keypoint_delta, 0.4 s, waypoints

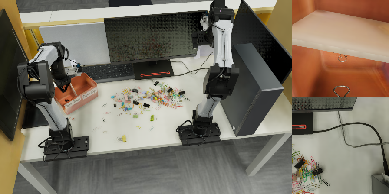R 269 664 869, -4 88 47, 99 -1 11, 95. L -413 855 780, -12 99 2, 66 9 -75, 31. Camera 977, 0 76 64, 100 0 0

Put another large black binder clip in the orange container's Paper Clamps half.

R500500500 L491571504490500510504501494
